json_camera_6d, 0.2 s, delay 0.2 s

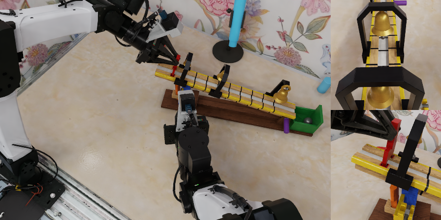R 40 -8 680, -10 -75 66, 99 -9 4, 0. L 24 -135 716, 83 45 32, -24 82 -52, 16. Camera 714, -1 -55 -83
{"right": {"position": [0.040, -0.008, 0.680], "rotation": [-0.030, -0.657, -0.753, 0.995, -0.093, 0.042], "gripper": 0.000}, "left": {"position": [0.024, -0.135, 0.716], "rotation": [0.503, -0.355, -0.788, -0.242, 0.817, -0.523], "gripper": 0.016}}

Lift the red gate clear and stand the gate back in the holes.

{"right": {"position": [0.040, -0.008, 0.680], "rotation": [-0.029, -0.656, -0.754, 0.995, -0.093, 0.043], "gripper": 0.000}, "left": {"position": [0.023, -0.132, 0.720], "rotation": [0.520, -0.358, -0.776, -0.230, 0.816, -0.531], "gripper": 0.014}}
